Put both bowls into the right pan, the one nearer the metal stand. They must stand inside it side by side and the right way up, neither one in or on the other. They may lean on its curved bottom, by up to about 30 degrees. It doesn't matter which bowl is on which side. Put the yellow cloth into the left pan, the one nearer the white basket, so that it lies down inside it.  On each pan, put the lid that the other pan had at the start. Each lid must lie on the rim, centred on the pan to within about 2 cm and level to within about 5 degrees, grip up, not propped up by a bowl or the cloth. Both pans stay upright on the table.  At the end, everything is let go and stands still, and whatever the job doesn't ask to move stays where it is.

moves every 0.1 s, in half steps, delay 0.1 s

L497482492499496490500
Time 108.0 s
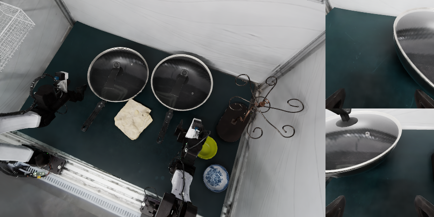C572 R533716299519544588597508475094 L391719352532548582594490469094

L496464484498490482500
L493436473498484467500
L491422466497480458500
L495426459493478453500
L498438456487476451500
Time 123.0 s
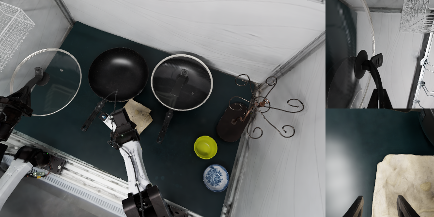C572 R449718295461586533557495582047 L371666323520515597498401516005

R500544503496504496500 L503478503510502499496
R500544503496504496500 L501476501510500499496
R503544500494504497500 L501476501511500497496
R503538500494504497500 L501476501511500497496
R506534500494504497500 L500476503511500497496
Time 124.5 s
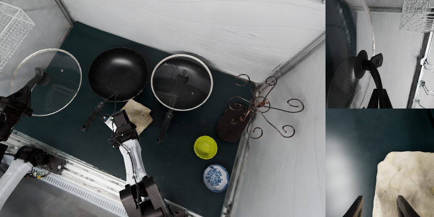C572 R449725295463587532558495581047 L371666323520515597498401516005

L500478503510500499496
R501506499 L500478503510500499496
R503512497 L501478501510500499496
R504516496 L500478503510500499496
R504518496 L500478503510500496496
R503518497 L500478503510500496496
R501516499 L501478501510500496496
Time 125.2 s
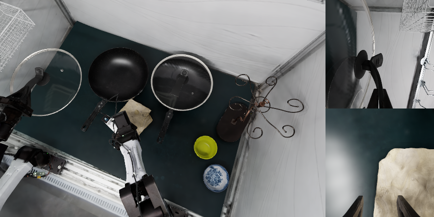C572 R449728294463588531558496581047 L371666323520515597498401515005

R501516499500500500500 L501478501510500496496
R501514499 L500478503510500496496
R501514501 L500478503510500496496
R501516501 L500478503508500497496
R501518501 L500478503508500497496
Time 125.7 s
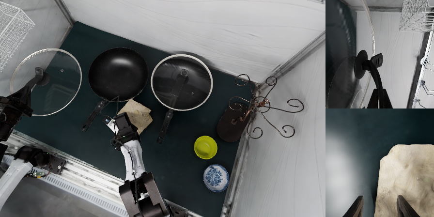C572 R449731294463588531558496581047 L371666322521515597498401515005

R501518501 L500478503508500497496
R500516503 L500478503508500497496
R500512503 L500478503508500497496
R500512503 L500478503508498497496
R499516501 L500478503510498499496
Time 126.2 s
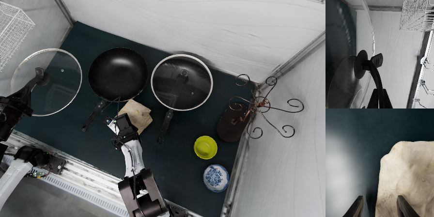C572 R449734294463588531558496581047 L371666322521515597498401515005

R500520500 L500478503510500499496
R500524500 L497478503510498499496
R503528500 L500478503510500499496
R500500500500500500500 L500478503510500499496
R500500500 L500478503510500499496
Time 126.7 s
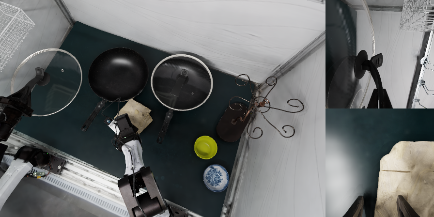C572 R449736294463587532558495581047 L371666322521515597498401516005

L500478503510500499496
L501476501510500499496
R501502499500500500492 L501476501510500499496
R500506500500500500492 L500476503510500499496
R500506497499500501460 L497478503510498499496
R500506494497500500461 L500478503511500497496
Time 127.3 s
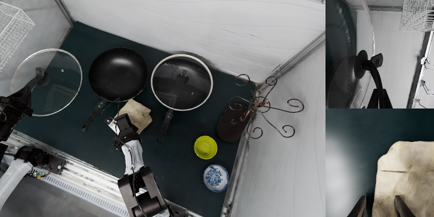C572 R449736295463587534559494581030 L371666323521515597498401516005

R500510489494498500481 L501476501511500497496
R504512490494500497492 L500476503511500497496
R506512491494500497492 L500476503511500497496
R506512491494500497492 L499476501511500497496
R504490490 L501476501511500497496
R503470489 L501476501511500497496
R501434487 L501476501511500497496
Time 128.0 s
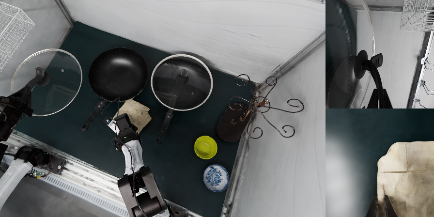C572 R448735295462586533558494581009 L371666323521515597498401516005

R501402487 L499476501511500497496
R497360492 L500476503510500499496
R489328503510500504492 L500478503510500499496
R487334499510500504492 L500478503510500499496
R490354490507498504492 L501478504510500499496
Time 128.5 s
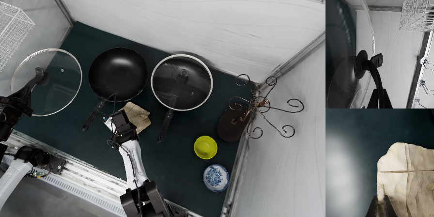C572 R449719294464588530559496581009 L371666322521515597498401515005

R494406486 L501478504510500499496
R497442489 L501478504510500499496
R496460493 L500478503510500499496
R494460500507500504492 L500478503510500499496
R490456507511500506492 L501478504510500499496
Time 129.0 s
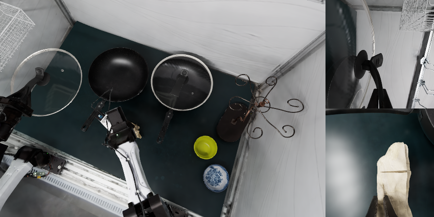C572 R449710291466590528559498581009 L371666322521515597498401515005

R490456510513500507492 L500478503510500499496
R490462510511500506492 L500478503510500499496
R494478509507500504492 L501476501511500497496
R496494507 L501476501510500496496
R497502503 L501476501510500496496
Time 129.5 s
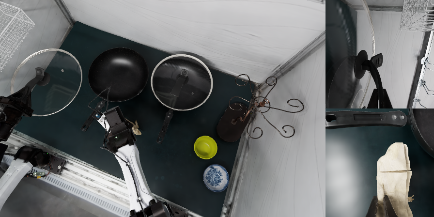C572 R448704292463587532559495581009 L371666323521515597498401516005

R499504504 L499476501510500496496
R499504504 L500476503510500496496
R499504501 L501476501510500496496
R499504501 L501476501511500497496
R500504500 L501476501511500497496
